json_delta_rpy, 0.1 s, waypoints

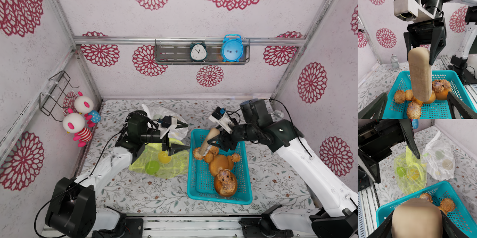R 258 -75 307, 32 68 -66, 88 -47 -6, 59. L 266 30 300, 2 -100 -8, -99 -1 -12, 91. Camera -127 61 885, 63 -1 -78, -1 -100 0

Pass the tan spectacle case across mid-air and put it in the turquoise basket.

{"right": {"position": {"x": 18.1, "y": -24.6, "z": -2.3}, "rotation": {"roll": -2.4, "pitch": 5.1, "yaw": -11.6}, "grip": 0.20}, "left": {"position": {"x": 12.9, "y": 14.5, "z": -13.8}, "rotation": {"roll": 0.8, "pitch": 2.1, "yaw": 1.4}, "grip": 1.00}}
